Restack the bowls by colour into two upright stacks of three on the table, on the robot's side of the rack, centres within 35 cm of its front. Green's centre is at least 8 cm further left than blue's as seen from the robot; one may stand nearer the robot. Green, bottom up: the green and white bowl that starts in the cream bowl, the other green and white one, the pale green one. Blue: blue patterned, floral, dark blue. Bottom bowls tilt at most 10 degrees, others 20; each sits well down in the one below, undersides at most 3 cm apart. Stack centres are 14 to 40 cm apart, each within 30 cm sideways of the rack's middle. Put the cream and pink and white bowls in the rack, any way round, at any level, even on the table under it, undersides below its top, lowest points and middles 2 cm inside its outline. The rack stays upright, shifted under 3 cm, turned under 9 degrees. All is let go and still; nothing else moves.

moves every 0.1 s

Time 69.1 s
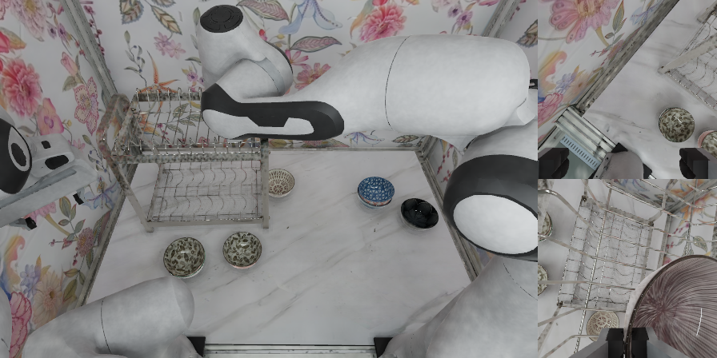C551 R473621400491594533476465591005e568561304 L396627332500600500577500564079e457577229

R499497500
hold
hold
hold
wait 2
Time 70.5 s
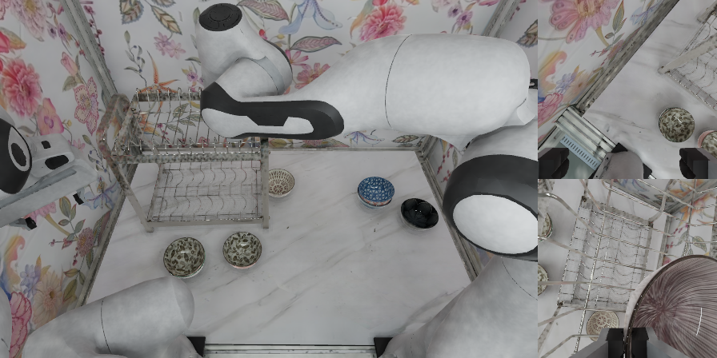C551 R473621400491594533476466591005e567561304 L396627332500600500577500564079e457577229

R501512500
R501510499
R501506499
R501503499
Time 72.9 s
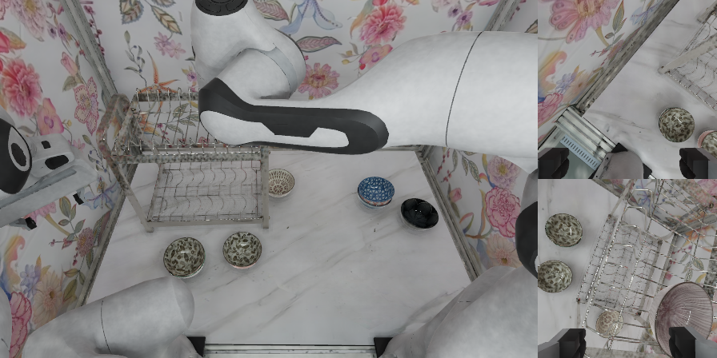C551 R474608380486593534463464585064e577556291 L396627332500600500577500564079e457577229

R497523454499488500520
R496524454499488500508
R495524455499488500500
R493528460499488500500
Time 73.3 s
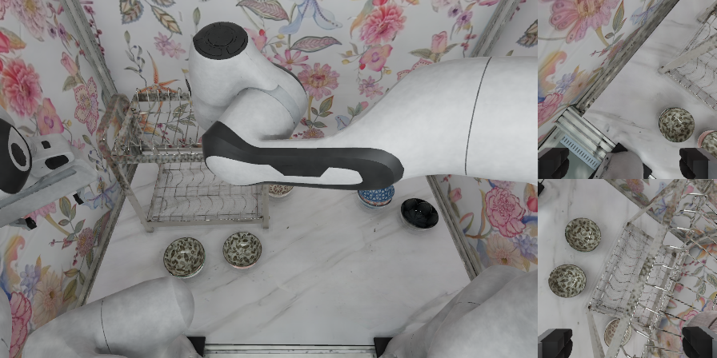C551 R472616367484593533455463581076e580555285 L396627332500600500577500564079e457577229

R492532465499488501500
R491535468499488501500
R490539473499488500500
R488540477499488500500
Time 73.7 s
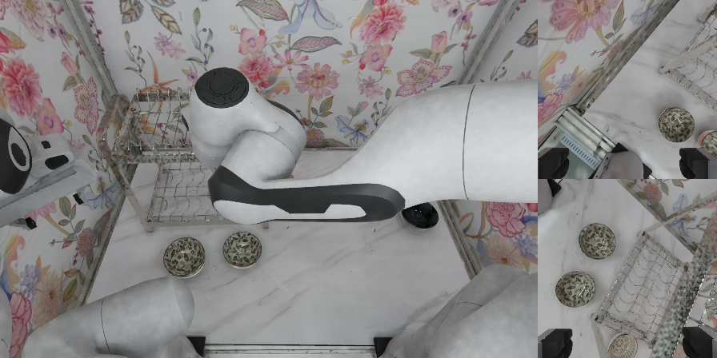C551 R470627358480593532447463576076e580555283 L396627332500600500577500564079e457577229

R487540480499488500500
R484542483499488500500
R482545486499488500500
R479548488500488499500
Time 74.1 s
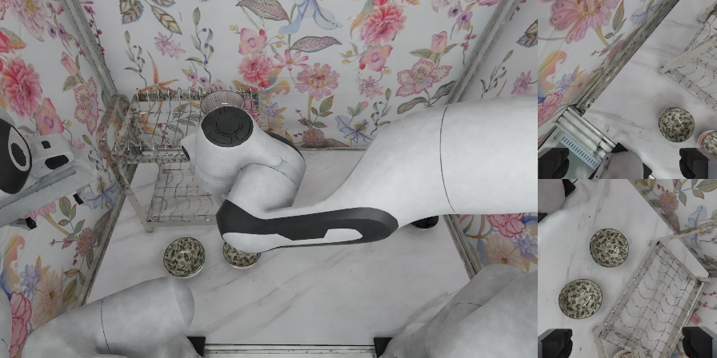C551 R468639351477593530441462571076e579555284 L396627332500600500577500564079e457577229

R478549489500488499500
R477550489500488499500
R477549489500488499500
R477549489500489499500
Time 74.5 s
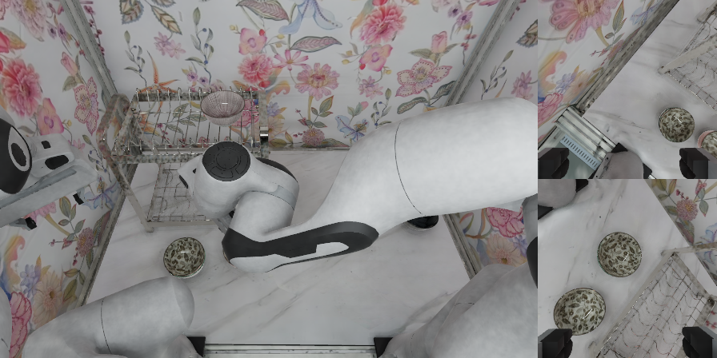C551 R465653347474593528433462564076e573557289 L396627332500600500577500564079e457577229

R477549489500489499500
R476550489500490499500
R476550489499491499500
R476551489499491500500
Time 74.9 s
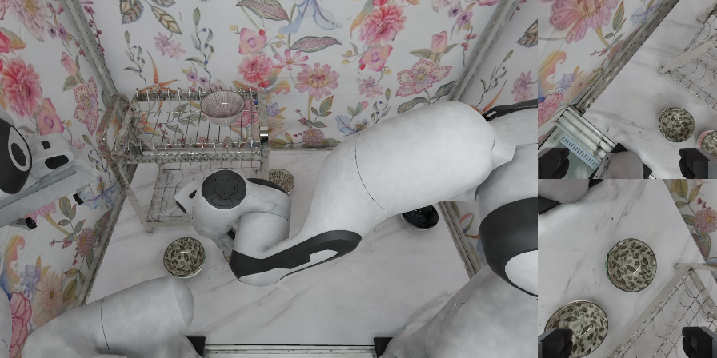C551 R461666342472593526426462556076e566559296 L396627332500600500577500564079e457577229

R477548490499492500500
R479538495500494500500
R480533498500495500500
R480527500500496500500
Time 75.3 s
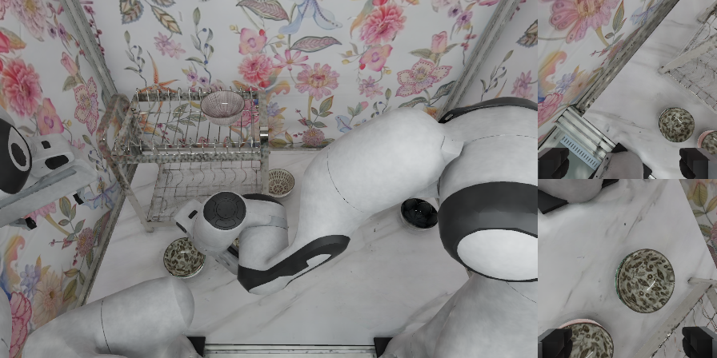C551 R460677338471593523422463551076e560562301 L396627332500600500577500564079e457577229

R479524502501496500500
R479522503501496499500
R480521504501497499500
R480519505
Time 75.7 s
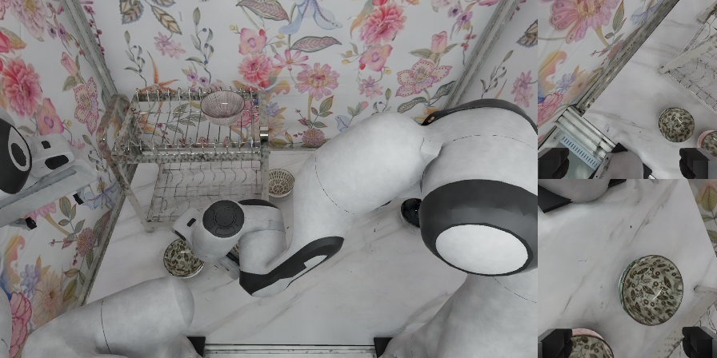C551 R458682337470593522420463548076e557564303 L396627332500600500577500564079e457577229

R481518505501498500500
R482517505
R482517505
R482516505501498500500
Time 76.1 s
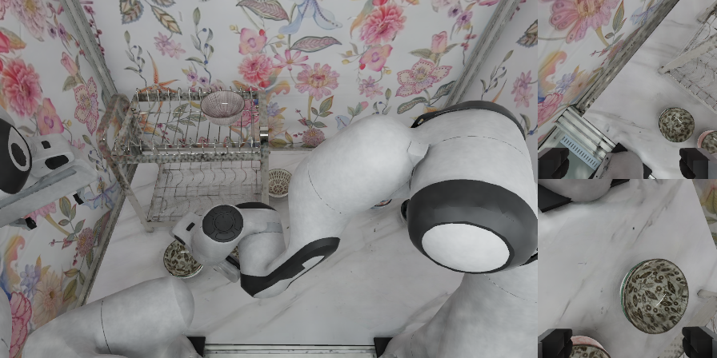C551 R457685336470593521420463546076e555566304 L396627332500600500577500564079e457577229

R483514506
R484511508
R485509509
R485508509
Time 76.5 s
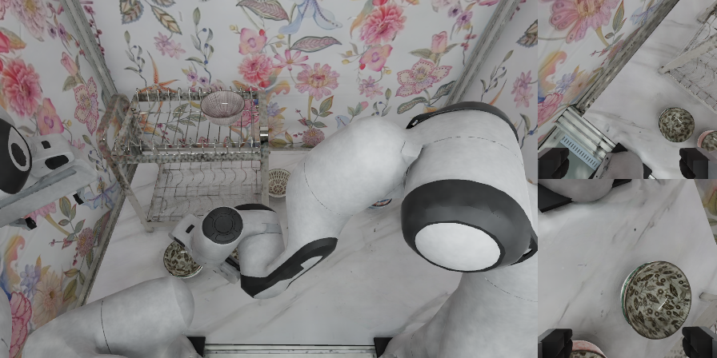C551 R457686335469593521419463546076e553567304 L396627332500600500577500564079e457577229

R485508508
R485508508
R486507507
R489505506
